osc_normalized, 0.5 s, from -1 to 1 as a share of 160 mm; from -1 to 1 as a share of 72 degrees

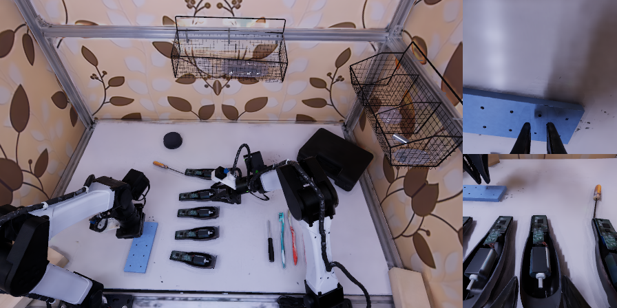R 362 -6 30, -2 91 -42, 100 2 -2, 41. L 211 229 37, -1 0 -100, 99 12 -1, 13. Camera -146 -72 862, 64 1 -77, 1 -100 0

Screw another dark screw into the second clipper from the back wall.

[0.000, 0.000, 0.000, 0.000, 0.000, 0.000, 0.23, 0.002, 0.000, -0.075, 0.000, 0.000, 0.000, 0.72]
